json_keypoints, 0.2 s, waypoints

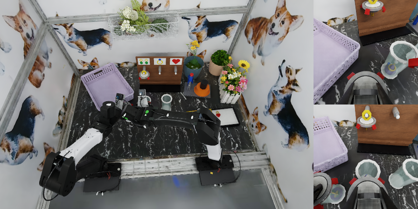R 297 56 191, 85 -1 -52, 0 -100 1, 30. L 317 167 155, 80 -35 -48, -40 -92 0, 30. Camera -197 1 977, 52 -1 -85, -6 -100 -2
{"right": {"points": [194.9, 57.0, 254.0, 297.1, 81.2, 190.7, 296.9, 31.0, 191.2]}, "left": {"points": [221.0, 209.4, 212.6, 307.3, 144.4, 154.7, 327.3, 190.6, 154.5]}}

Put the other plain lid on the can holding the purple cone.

{"right": {"points": [195.2, 55.2, 259.9, 299.4, 71.4, 199.5, 298.5, 33.3, 199.8]}, "left": {"points": [221.0, 209.4, 212.6, 309.8, 150.2, 154.6, 324.8, 184.8, 154.6]}}
